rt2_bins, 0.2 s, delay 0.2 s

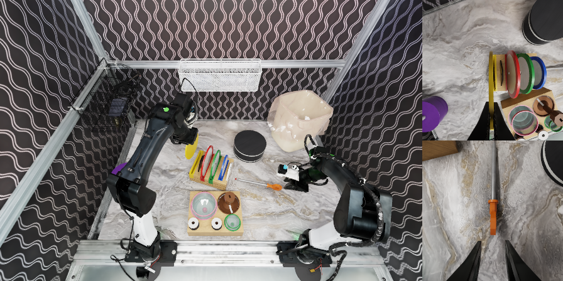R 263 -278 76, 12 47 -88, 97 -25 0, 32. L 366 158 262, 33 -14 -93, -34 -94 2, 5. Camera -130 56 870, 63 1 -77, 1 -100 -1

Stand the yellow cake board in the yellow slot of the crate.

0 128 128 128 128 128 128 162 127 125 125 129 129 128 255
